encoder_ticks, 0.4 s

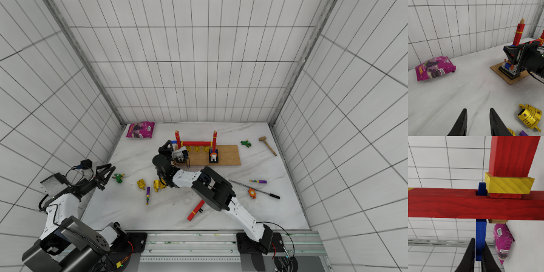R joints 58 140 97 43 58 90, 441 141 152, 100 1 -1, -1 -1 -100, 7. L joints 51 65 35 -22 76 50, 268 372 193, 85 -48 -21, -49 -87 0, 29. Camera -47 -62 794, 64 1 -77, 0 -100 -1
2708,3646,3157,2539,2703,3069,7,2631,2784,2450,1799,2908,2617,29

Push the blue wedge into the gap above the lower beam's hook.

2706,3646,3157,2540,2712,3074,0,2631,2784,2450,1799,2908,2617,29
